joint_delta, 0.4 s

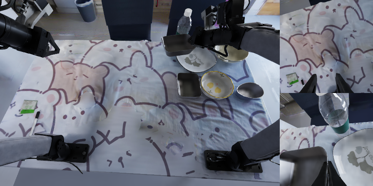R joints 12 101 77 -19 -15 17, 472 -185 172, 63 40 -66, 16 -90 -40, 3. L joints -4 75 97 -84 5 11, 270 299 310, 46 -12 -88, -27 -96 -1, 34. Camera -32 5 617, 46 5 -89, 5 -100 -3

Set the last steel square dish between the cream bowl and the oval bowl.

R300401421486366378497 L500500500500500500499
